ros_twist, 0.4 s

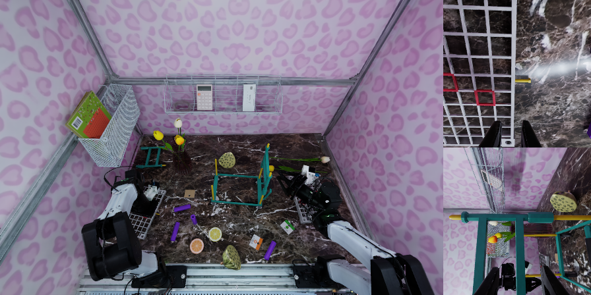R 318 -170 216, 73 68 -6, -3 -7 -100, 40. L 226 384 61, -1 0 -100, -24 -97 0, 20. Camera -81 59 886, 63 1 -77, 0 -100 -1

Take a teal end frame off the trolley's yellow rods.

right_twist: {linear: {x: -0.022, y: 0.021, z: -0.027}, angular: {x: 0.08, y: 0.05, z: 0.05}}
right_gripper: {position: 0.039}
left_twist: {linear: {x: -0.002, y: -0.001, z: -0.002}, angular: {x: -0.01, y: 0.00, z: 0.00}}
left_gripper: {position: 0.020}
